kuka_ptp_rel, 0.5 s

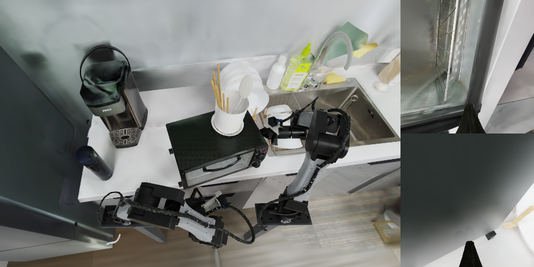R joints -16 112 63 -52 -71 -110, 331 -237 103, 20 93 -32, 98 -16 13, 0. L joints -105 122 65 -73 -62 -59, 82 37 64, 93 8 -36, -33 -29 -90, 0. Camera -181 11 899, 54 1 -84, -1 -100 -1

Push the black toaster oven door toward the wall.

R: PTP_REL {A1 -0.03, A2 0.08, A3 0.02, A4 -0.19, A5 0.07, A6 -0.20}
L: PTP_REL {A1 0.02, A2 0.42, A3 0.33, A4 -0.42, A5 -0.20, A6 -0.33}
